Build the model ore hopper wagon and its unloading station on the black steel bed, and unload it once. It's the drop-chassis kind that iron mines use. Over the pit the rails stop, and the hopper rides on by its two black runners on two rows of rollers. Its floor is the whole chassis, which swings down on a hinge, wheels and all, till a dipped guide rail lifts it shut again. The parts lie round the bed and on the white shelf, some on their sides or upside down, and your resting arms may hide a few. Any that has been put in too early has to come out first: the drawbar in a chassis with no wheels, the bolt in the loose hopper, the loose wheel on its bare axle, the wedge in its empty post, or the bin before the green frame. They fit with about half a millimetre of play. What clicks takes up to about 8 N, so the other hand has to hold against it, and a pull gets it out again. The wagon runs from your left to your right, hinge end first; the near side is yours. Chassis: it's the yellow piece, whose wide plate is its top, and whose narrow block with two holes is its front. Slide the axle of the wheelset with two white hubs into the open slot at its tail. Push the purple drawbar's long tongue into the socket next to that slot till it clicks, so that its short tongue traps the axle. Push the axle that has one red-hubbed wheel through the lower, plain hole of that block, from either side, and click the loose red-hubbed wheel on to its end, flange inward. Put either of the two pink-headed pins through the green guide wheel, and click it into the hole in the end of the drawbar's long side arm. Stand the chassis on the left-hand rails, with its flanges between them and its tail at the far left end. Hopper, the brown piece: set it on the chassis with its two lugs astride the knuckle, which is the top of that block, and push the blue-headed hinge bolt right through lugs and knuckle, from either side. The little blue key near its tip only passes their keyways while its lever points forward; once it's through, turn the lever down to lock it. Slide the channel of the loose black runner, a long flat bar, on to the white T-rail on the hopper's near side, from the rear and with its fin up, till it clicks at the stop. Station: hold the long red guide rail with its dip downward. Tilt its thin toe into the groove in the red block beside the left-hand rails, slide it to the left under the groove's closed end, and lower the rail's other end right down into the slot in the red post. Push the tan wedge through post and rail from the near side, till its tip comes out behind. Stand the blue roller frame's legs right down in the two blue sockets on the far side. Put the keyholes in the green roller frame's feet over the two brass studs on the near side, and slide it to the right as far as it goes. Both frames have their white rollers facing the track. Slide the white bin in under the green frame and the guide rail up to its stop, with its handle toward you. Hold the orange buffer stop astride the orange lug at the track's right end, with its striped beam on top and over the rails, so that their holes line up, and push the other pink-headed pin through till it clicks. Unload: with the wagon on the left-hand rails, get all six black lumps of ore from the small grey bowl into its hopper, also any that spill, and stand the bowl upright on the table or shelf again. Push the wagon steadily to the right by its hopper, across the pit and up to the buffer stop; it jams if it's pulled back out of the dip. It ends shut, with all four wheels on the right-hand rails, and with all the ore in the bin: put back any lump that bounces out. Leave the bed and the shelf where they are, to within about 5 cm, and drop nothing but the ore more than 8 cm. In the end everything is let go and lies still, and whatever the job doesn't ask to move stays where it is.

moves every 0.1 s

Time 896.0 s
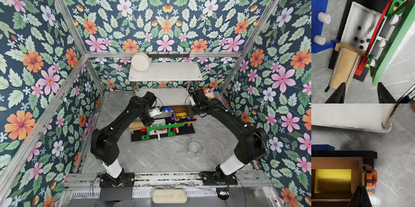C551 R568682380491588547599503515004 L495680356511598515551507415049

R502502500
R501502500
R501502500
R501502500
R501502500
R501502500
R501502499
R501502500
R501502500
R501502500
R502502499
R503503498
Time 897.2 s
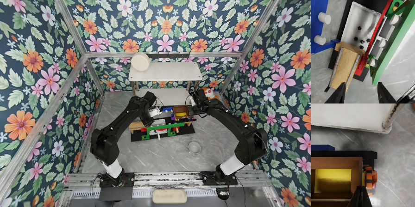C551 R568682380490587548599503515004 L495680356511598515551507415049

R503503498
R502503498
R502503498
R502503498
R502503498
R502503498
R502503498
R502503498
R502503498
R502502498
R502503498
R502502498
R502502498
R502502498
R502502498
R502501498
R501500498
R500499497
R499497497499499500497
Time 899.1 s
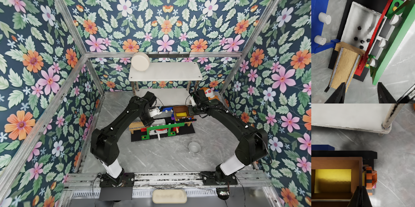C551 R569682380490587548599503515004 L495680356511598515551507415049

R499497497
R498497497
R497497498
R496498498
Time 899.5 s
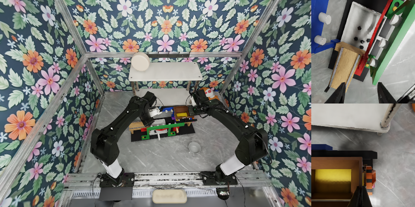C551 R569682380491587548599503514004 L495680356511598515551507415049

R497499498
R498500498
R498500499
R498500498
R498500498
R498500498
R498500498
R498500498
R498500498
R498500498
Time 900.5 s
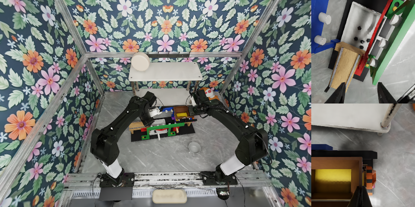C551 R569682380490587548599503515004 L495680356511598515551507415049

R498500498
R499500499
hold
hold
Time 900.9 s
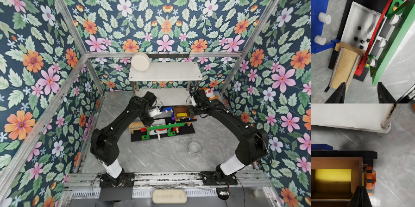C551 R569682380490587548599503515004 L495680356511598515551507415049

hold
hold
hold
R499500499500501500517
R499500499500501500517
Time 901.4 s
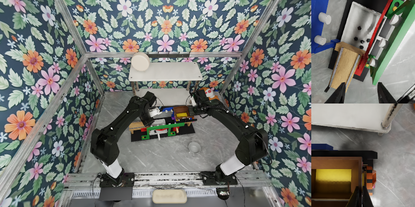C551 R569682380490587548599503515013 L495680356511598515551507415049

R499500499500501500513
hold
R499498500
hold
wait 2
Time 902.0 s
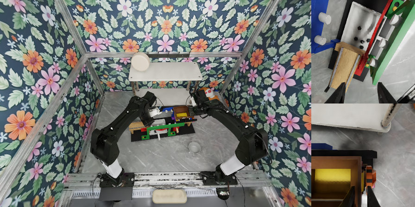C551 R569683380490587548599503515019 L495680356511598515551507415049

hold
hold
hold
hold
R501496492497499499500 L486498501501494498500
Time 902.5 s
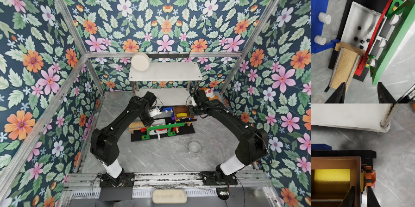C551 R570683380491588547599503514019 L495680356512598515551507415049

R503493484495499498500 L473495502501489496500
R504489480495500498500 L460493501502483494500
R504485480496500498500 L455487498504480492500
R502485484 L468485496505485493500
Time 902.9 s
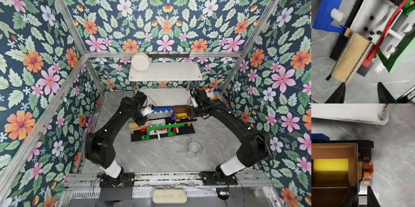C551 R571681375493590543599502514019 L483681357512598517566505425049

R502477487500504501500 L470487494505485493500
R501469489503507503500 L469490493505484493500
R501470492504507503500 L474494493504487494500
R498478486504512506500 L469491492505484493500
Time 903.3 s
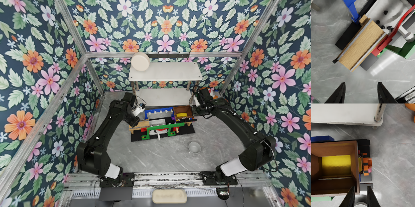C551 R572673372493588547600504508019 L473679355513597522577504436049

R496489480503516508500 L469491492506483492500
R496498482501513506500 L476493492504487493500
R497504480500516507500 L473493491505485494500
R498506480500519509500 L472494490506484493500
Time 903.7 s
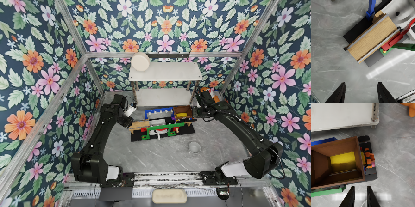C551 R570670367493586550599511494019 L463678353514595528587502450049

R497508477501521511500 L465496483506481492500
R497505477503523513500 L461495482508478492500
R498505480504524514500 L465496480508479494500
R498507483505524514500 L468500479507480495500
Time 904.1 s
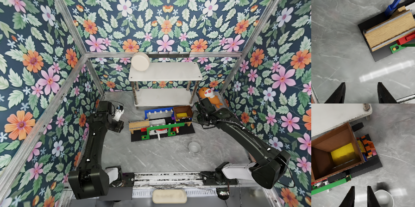C551 R570671358493585553594523475019 L449678346511593536596499473049

R499507491504518510500 L480499486505487497500
R499511491504518511500 L491498494504493498500
R499515491505519512500 L500497501503498498500
R499523486505521514500 L502498501503500498500
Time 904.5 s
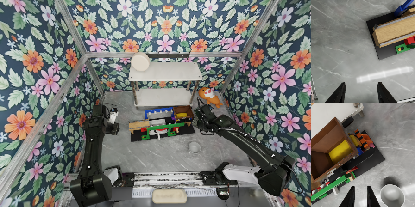C551 R570675352494583556585533460019 L445678343509592539598498481049

R500526486506522516500 L503498501
R501529488507523517530 L503498501
R501529490507522517530 L502497501
R499519496506517513516 L501497501
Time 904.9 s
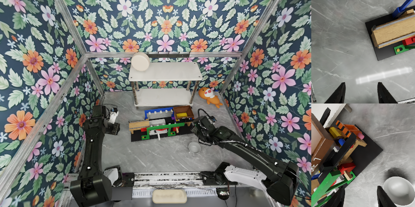C551 R571685346493580560571546446048 L446678343511591540598497481049

R499515498506515512500
R499513499506513511500
R501517496505512509500
R501515497504511508500
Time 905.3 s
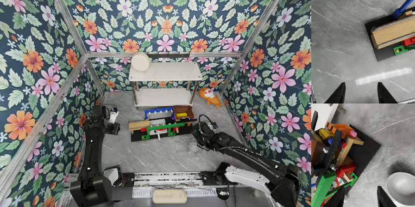C551 R571690343492577563558555440049 L446678343511591541598497481049

R501510500503508505500
R500509501503505504500
R499508501504503504500
R498511499503502503500
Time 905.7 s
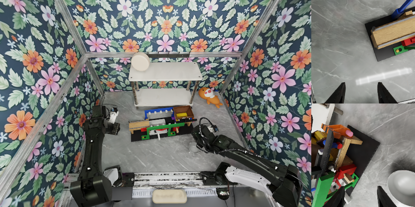C551 R571692342491575565551560438049 L446678343511591541598497481049

R497510498503501503500
R496510499503501503500
R497509500503501502500
R499506501
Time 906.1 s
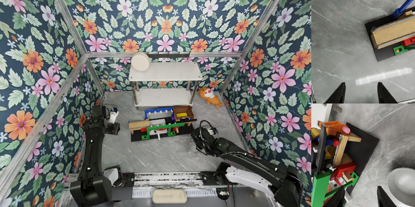C551 R570695341488574566549562439049 L446678343511591541598497481049

R499504502
R500502502
R501503501
R501504501
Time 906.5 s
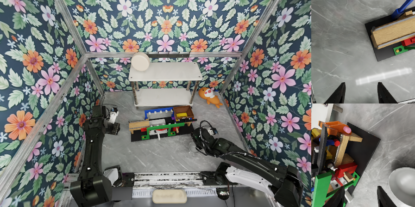C551 R570695342488573567548564439049 L446678343511591541598497481049

R501504501
R501503501
hold
hold
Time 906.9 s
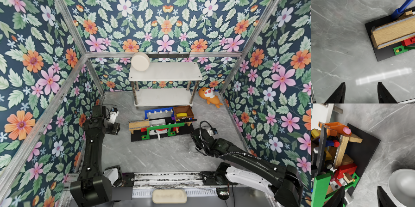C551 R570695342489573568548564440049 L446678343511591541598497481049

hold
hold
hold
hold
hold
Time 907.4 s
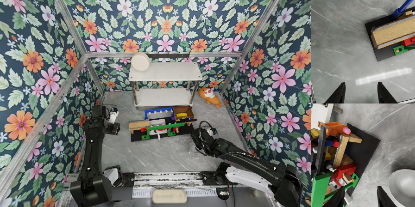C551 R570695342489573568548563440049 L446678343511591541598497481049

hold
hold
hold
hold
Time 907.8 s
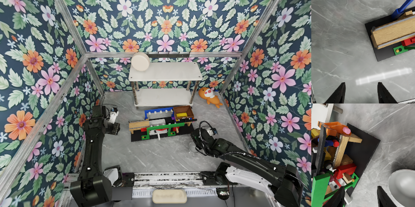C551 R570696342489573568549563440049 L446678343511591541598497481049

hold
hold
hold
hold
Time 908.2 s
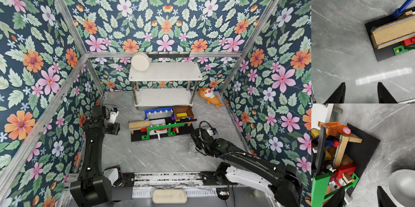C551 R570696342489573568549563440049 L446678343511591541598497481049

hold
hold
hold
hold
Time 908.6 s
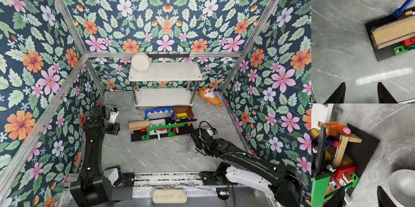C551 R570696342489573568549563440049 L446678343511591541598497481049

done
